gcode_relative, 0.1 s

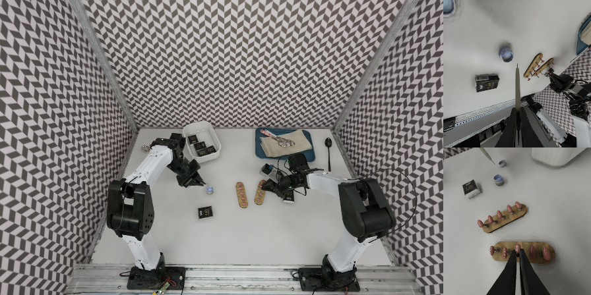R 339 -113 53, 14 73 -67, 94 -32 -15, 7. L 314 154 136, -9 -60 -79, 53 -71 47, 8. Camera -105 64 884, 63 1 -78, 1 -100 -1

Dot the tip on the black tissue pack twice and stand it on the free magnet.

T1 G91 G1 X0.9 Y-1.3 Z0.0 A0.0 B0.0 C0.0 S3.1
T2 G91 G1 X0.0 Y0.0 Z0.0 A0.0 B0.0 C0.0 S0.0
